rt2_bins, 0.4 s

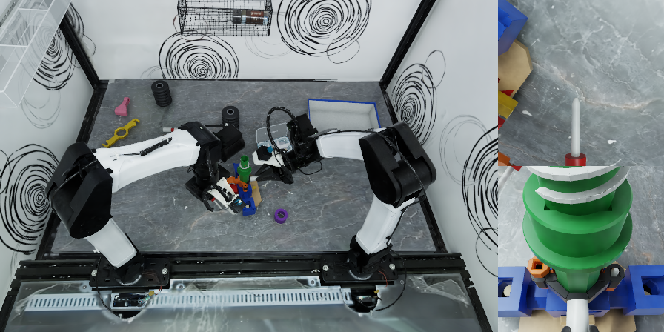R 255 -44 83, -13 81 -57, 99 16 0, 12. L 182 96 114, 0 0 -100, -75 66 1, 11. Camera -196 20 860, 53 -4 -85, -3 -100 3

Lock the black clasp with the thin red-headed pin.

0 128 128 128 128 128 128 255 126 106 142 161 96 90 255
